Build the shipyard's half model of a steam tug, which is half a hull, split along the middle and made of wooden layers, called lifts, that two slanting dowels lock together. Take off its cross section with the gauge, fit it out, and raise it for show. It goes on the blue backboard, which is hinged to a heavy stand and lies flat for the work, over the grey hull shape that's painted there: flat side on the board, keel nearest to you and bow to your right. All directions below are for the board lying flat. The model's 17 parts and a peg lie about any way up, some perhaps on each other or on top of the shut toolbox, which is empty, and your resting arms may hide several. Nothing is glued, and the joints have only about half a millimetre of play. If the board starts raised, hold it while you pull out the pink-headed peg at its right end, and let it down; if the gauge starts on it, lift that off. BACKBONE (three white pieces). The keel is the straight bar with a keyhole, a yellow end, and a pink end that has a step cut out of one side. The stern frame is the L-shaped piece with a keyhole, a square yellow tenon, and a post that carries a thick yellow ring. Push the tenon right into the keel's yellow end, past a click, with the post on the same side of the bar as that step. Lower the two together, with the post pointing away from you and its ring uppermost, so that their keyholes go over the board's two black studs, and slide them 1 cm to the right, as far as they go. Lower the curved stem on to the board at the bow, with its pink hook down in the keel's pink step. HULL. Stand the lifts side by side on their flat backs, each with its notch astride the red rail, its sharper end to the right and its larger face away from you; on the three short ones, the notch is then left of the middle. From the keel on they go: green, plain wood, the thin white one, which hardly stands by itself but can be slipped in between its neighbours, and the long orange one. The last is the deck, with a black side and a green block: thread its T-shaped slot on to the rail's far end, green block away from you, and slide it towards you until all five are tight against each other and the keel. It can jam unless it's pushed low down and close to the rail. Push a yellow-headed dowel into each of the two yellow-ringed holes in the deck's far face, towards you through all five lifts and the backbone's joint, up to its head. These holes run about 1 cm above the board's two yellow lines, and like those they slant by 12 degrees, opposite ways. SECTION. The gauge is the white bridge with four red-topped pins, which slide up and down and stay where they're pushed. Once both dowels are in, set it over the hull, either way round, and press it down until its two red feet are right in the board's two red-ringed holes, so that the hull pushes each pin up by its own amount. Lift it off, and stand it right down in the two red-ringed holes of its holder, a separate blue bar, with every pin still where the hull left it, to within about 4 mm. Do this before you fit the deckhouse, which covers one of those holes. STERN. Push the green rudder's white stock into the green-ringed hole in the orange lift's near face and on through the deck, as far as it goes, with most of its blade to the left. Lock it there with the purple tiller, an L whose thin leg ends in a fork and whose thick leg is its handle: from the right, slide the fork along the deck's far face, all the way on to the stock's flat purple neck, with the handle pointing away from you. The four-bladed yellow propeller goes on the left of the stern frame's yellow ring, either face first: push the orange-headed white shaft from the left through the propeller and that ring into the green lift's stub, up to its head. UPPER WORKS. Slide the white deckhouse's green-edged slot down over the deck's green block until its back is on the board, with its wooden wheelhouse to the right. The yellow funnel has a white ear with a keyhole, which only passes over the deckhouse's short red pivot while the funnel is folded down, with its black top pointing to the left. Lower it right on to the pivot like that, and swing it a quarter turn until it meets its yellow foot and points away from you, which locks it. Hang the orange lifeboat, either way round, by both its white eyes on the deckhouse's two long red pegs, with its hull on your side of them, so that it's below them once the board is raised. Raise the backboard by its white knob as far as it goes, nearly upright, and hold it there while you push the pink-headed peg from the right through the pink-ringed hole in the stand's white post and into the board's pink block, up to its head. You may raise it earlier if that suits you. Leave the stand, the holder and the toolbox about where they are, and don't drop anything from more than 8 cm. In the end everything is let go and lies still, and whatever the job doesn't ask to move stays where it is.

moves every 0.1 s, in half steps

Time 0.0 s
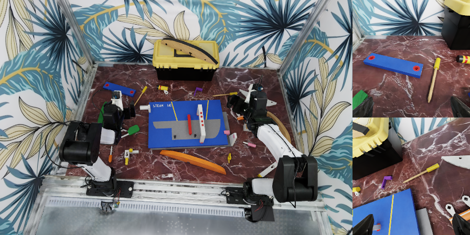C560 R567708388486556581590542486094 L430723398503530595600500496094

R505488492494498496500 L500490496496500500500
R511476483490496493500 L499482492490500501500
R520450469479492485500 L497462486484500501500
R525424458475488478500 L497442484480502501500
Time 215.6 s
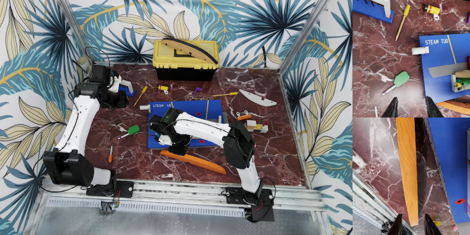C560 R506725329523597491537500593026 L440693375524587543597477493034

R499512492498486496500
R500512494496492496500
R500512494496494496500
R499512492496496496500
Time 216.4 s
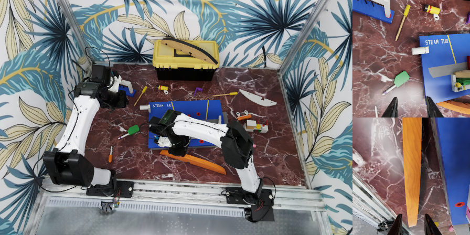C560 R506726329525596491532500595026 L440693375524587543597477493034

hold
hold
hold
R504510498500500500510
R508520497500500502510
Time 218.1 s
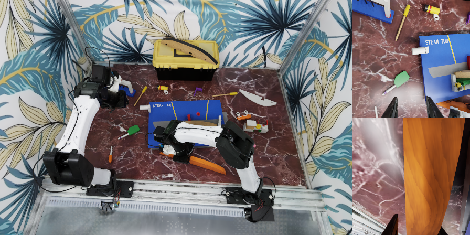C560 R511740326528595489531501595035 L440693375524587543597477493034

R495496510507502510500
R491490513507502512500
R491486513507502512500
R493484512505502510500
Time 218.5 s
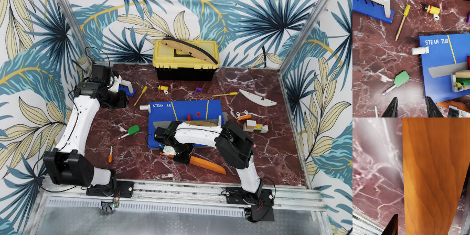C560 R511742326528596490531501595035 L440693375524587543597477493034

R493484512505502510500
R493482512505502510500
R493484510505502508500
R496488506504502506500
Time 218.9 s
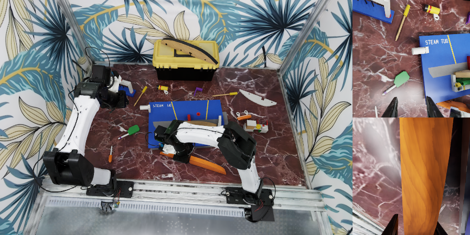C560 R510740327525597491531501595035 L440693375524587543597477493034

R498496502
hold
hold
hold
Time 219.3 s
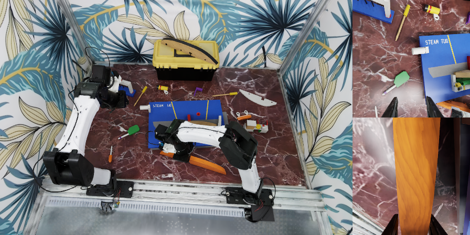C560 R510739327523597492532500595035 L440693375524587543597477493034

R502502500500500498465
R502502500500500500465
R500500500500500500482
R500500500500500500481
R500500500500500500481
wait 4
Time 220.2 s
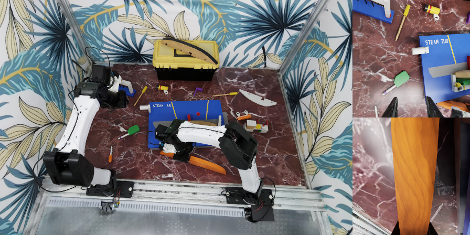C560 R510739327524597492532500595020 L440693375524587543597477493034

R500494500 L500500500500500500513
R500488500 L500500500500500500513
R500480500 L500500500500500500507
R500474500
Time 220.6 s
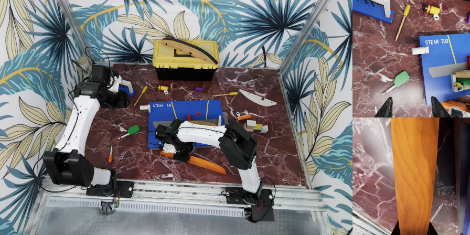C560 R510739327524597492532500595020 L440693375524587543597477493047

R500466500
R500460500
R500458500
R502458498
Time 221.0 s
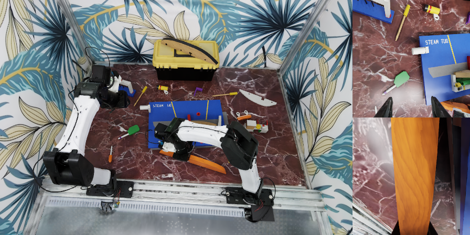C560 R509737328523597492532500595020 L440693375524587543597477493047

R500454498498502500490
R496450498498504500490
R492446499498506502490
R492446499498508502490
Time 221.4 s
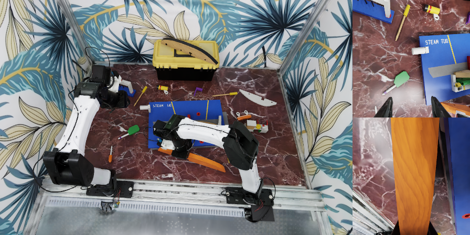C560 R508732329522597493532500595020 L440693375524587543597477493047

R490436497496512504490
R486424499496514506490
R466424500489536521490
R452428501484556533490
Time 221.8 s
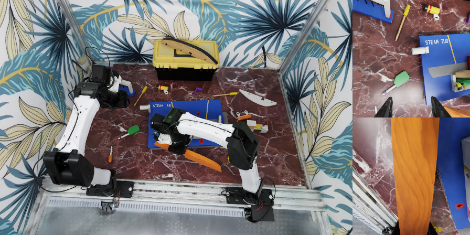C560 R503723330514599490541503591020 L440693375524587543597477493047

R440430504477570544490
R430424509473578550490
R421410519472578556490
R418402527470580558490
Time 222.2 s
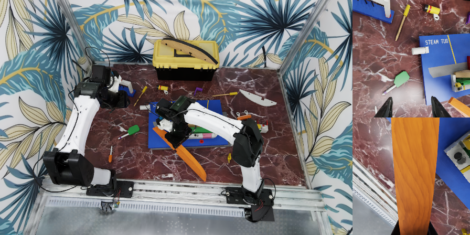C560 R496715334488597480569523569020 L440693375524587543597477493047

R429404551470582556490
R440412570471584552490
R471438602475588540490
R496460631480590529490
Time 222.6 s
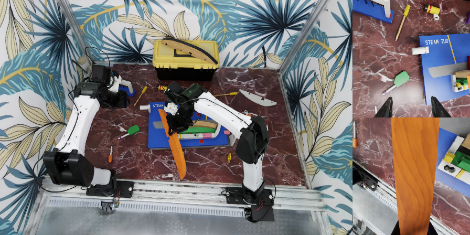C560 R491708343465591479584541536020 L440693375524587543597477493047

R522478647483590523490
R534494652487586517490
R546508649485584515490
R552518649485582515490
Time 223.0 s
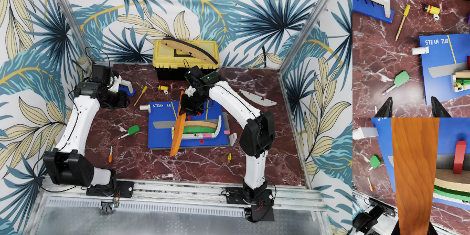C560 R504708369453588495588546485020 L440693375524587543597477493047

R563520644487580515490
R569516642489580517490
R564516628493572516490 L526508500505510508500
R558520619495564516490 L554516501509518515500
